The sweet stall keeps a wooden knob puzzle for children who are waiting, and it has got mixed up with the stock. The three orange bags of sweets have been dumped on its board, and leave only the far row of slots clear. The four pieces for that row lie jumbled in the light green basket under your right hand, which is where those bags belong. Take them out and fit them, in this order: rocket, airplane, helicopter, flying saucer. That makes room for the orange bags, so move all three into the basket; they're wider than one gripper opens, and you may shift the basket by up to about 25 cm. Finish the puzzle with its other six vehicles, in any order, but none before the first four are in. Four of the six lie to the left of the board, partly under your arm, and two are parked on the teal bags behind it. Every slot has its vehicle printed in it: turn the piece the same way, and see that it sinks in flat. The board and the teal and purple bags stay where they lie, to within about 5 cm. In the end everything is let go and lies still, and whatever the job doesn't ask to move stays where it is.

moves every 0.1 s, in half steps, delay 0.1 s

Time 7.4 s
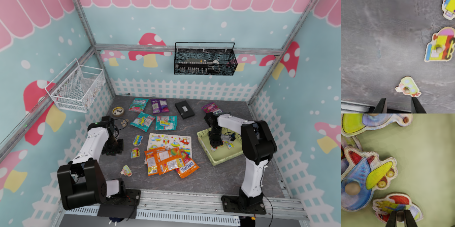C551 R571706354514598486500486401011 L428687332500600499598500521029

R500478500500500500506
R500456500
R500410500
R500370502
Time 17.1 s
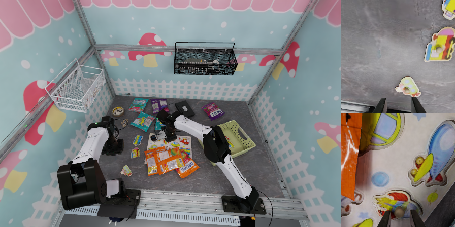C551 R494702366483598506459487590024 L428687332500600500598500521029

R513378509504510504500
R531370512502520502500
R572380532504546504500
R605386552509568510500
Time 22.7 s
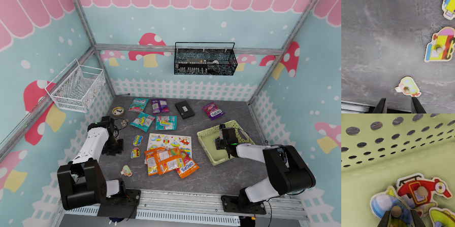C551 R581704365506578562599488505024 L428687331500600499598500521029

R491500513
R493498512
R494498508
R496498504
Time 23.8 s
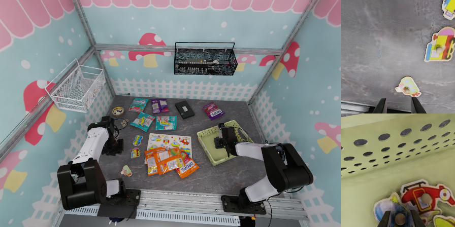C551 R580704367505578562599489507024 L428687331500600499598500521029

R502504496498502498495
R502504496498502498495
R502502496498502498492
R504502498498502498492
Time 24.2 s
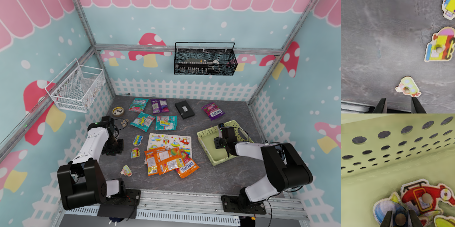C551 R580705366505579562599489507019 L428687331500600499598500521029

R504502496498502498492
R504504496498502498494
R504504496498502498495
R504504496498502498495
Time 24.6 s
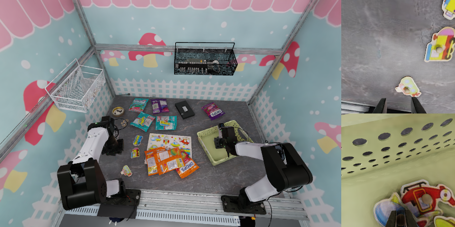C551 R580705367505579562599489507011 L428687331500600499598500521029

R504504496498502498495
R504482496498500500506
R502458496
R502418496
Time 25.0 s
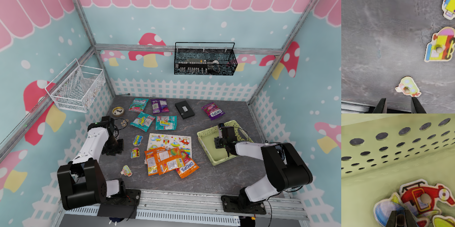C551 R581704366506579560599488507011 L428687331500600499598500521029

R498380500
R496348500
R498342492
R463370482490492501500
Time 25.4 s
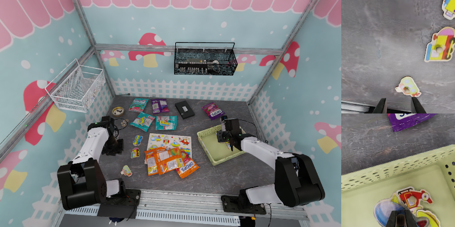C551 R580684369505577564599488506011 L428687331500600499598500521029

R429400478484486499500
R382462475480478499500
R357508478478474501500
R351540482480476501500
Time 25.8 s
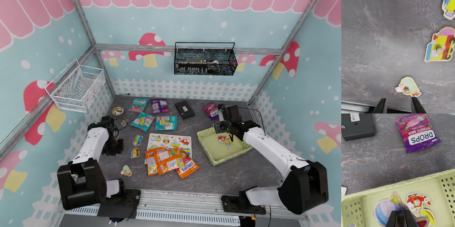C551 R563667369497579561598489519011 L428687331500600499598500521029

R349540490484476503500
R348524503492478506500
R344516511499478510500
R344522513501476512500
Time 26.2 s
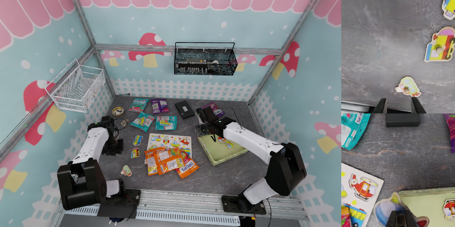C551 R541675368490584553594490533011 L428687331500600499598500521029

R342530511501476512500
R338536513501474514500
R333536515503472516500
R330540514503472518500
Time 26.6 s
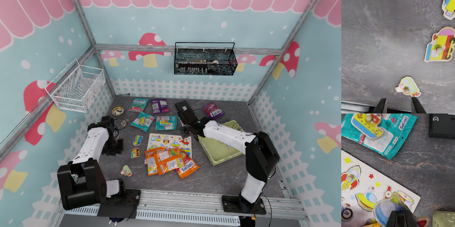C551 R515683369482585549587492548011 L428687331500600499598500521029

R332542511503472520500
R330544510503470520500
R330546508503468520500
R348544507503470518500
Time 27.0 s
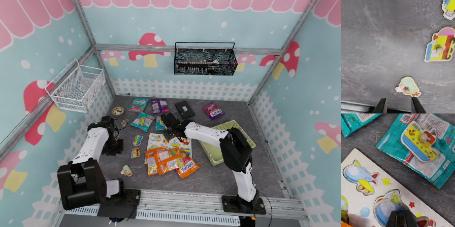C551 R493692371473585546582495557011 L428687331500600499598500521029

R366542504503472516500
R414534499503480512500
R448526499503486510500
R474510497503492510500
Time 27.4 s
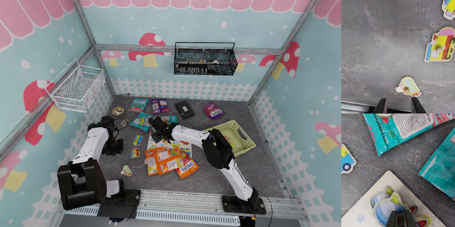C551 R477701372465583543576498565011 L428687331500600499598500521029

R478500499503492510500
R482502497500494508500
R486504493500494506500
R488506493500494504500
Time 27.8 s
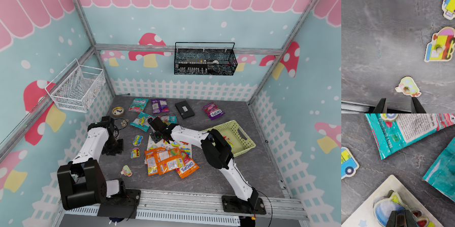C551 R475701373463582544575499566011 L428687331500600499598500521029

R488506493498494504500
R490506493498494504500
R494508492
R496508494
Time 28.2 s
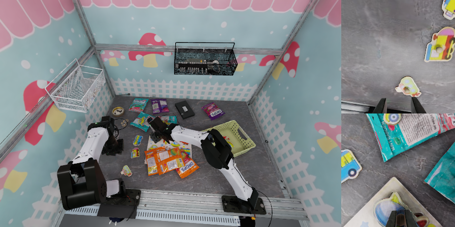C551 R474701373461581544574500567011 L428687331500600499598500521029

R498504496
hold
hold
hold
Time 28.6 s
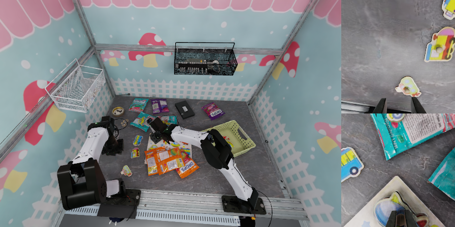C551 R474702372460581543574500568011 L428687331500600499598500521029

hold
R500502502502500498500
R498502502502498498500
R498502502
R498502502
R498498504
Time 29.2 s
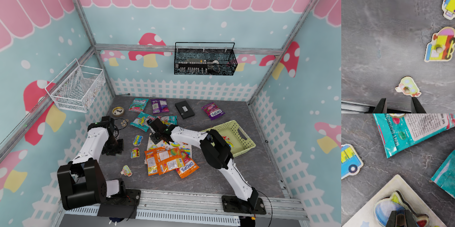C551 R474703371461582542573500569011 L428687331500600499598500521029

R498498504
R498498504
R498498502
R498498502
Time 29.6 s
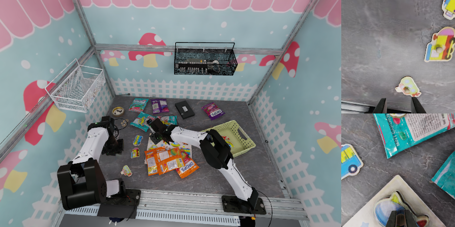C551 R474703372460581542573500569011 L428687331500600499598500521029

R498498502
R498496502
hold
hold
hold
R500496502
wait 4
R500496504502500498500
R500498504
R500498504
R504502502
R506506500
R506506500
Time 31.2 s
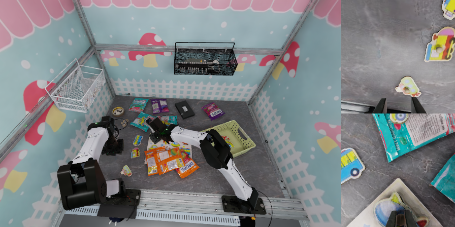C551 R473702372460581543572499569011 L428687331500600499598500521029

R506504502
R504502502
hold
R502498502
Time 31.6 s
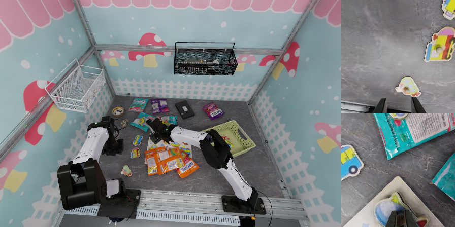C551 R473703372461582542572499569011 L428687331500600499598500521029

hold
R502502502
R502506500
R502512500500502498500
R502516500
R502518500498502498500
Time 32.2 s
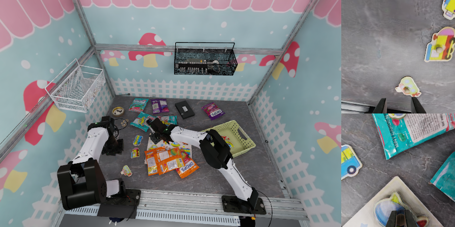C551 R474704372462582543573498569011 L428687331500600499598500521029

R502516498
R500508498
hold
hold
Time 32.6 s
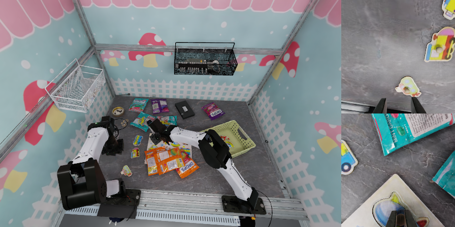C551 R474705372463582542573498569011 L428687331500600499598500521029

hold
R500502500498502500514
R500502498498500500514
R500502500500500500510
hold
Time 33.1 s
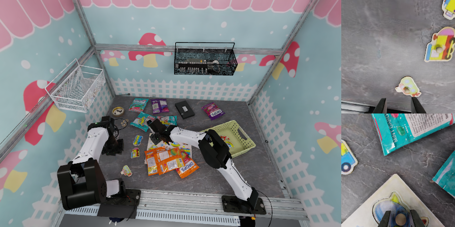C551 R474706372463582542573498569024 L428687331500600499598500521029

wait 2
R500476498
R500452498
R500422500
R498394500
R502358500500502502500
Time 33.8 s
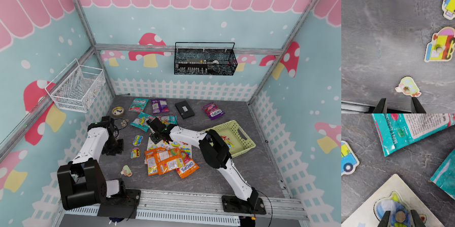C551 R474703372464583542573497569024 L428687331500600499598500521029

R510332495
R562338493490522505500
R614358490480542505500
R663404485468560506500
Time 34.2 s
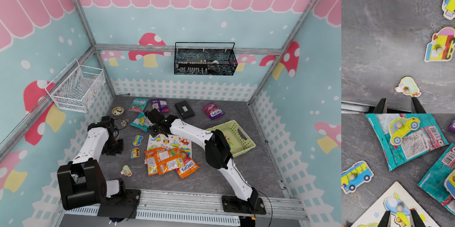C551 R474684373463583542575500566024 L428687331500600499598500521029

R688440491464572506500
R696470489464578504500
R685478482466578506500
R677476480470580508500
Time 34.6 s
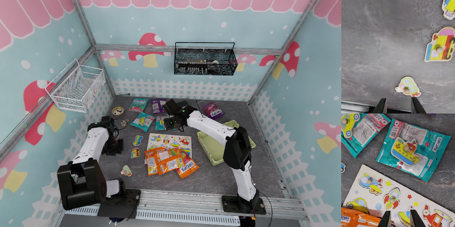C551 R506675374478589539595510529024 L428687331500600499598500521029

R673472480474580507500
R673476482480582507500
R677484480482582505500
R681496480484584503500
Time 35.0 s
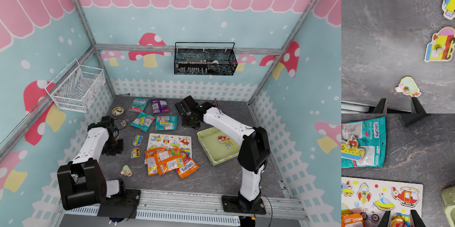C551 R532674374490593535598515488024 L428687331500600499598500521029

R679500480488584503500
R675506480492582500500
R673508480496582500500
R669510482500580498500
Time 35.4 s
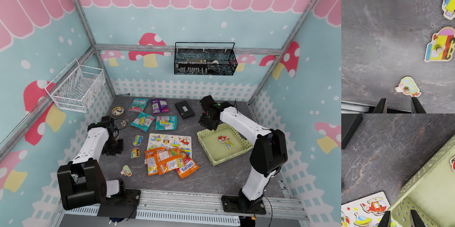C551 R556677373502595531586514451024 L428687331500600499598500521029

R667512485502580498500
R636528488506566496500
R606544490508552496500
R560554491508532496500
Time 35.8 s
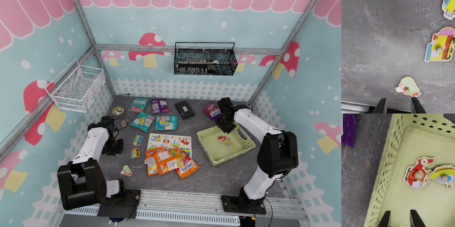C551 R582683372514596525560512421024 L428687331500600499598500521029

R528554494508516498500
R512546503510508497500
R510546503508504498500
R510530501504502496500
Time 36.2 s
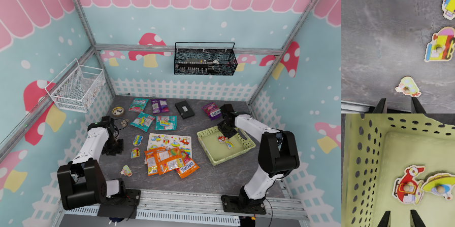C551 R586692371517595526553514416024 L428687331500600499598500521029

R510518497
R510504495
R512502491
R511502487498502496500
